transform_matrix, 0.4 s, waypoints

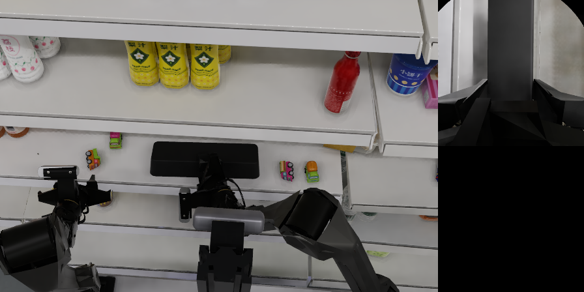R 322 68 70, 79 39 -47, 51 2 86, 50. L 259 347 91, 80 7 -60, -9 100 0, 44. Camera -255 -9 1248, 48 3 -88, 7 -100 0
right matrix: -0.350 0.506 0.789 0.322 0.920 0.024 0.392 0.068 0.179 0.862 -0.473 0.070; gripper: 0.050
left matrix: -0.598 -0.087 0.797 0.259 -0.049 0.996 0.072 0.347 -0.800 0.003 -0.600 0.091; gripper: 0.044

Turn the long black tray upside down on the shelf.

right matrix: -0.332 0.504 0.797 0.326 0.926 0.013 0.377 0.062 0.180 0.863 -0.472 0.071; gripper: 0.010
left matrix: -0.562 -0.076 0.824 0.266 -0.043 0.997 0.062 0.345 -0.826 0.000 -0.563 0.100; gripper: 0.045
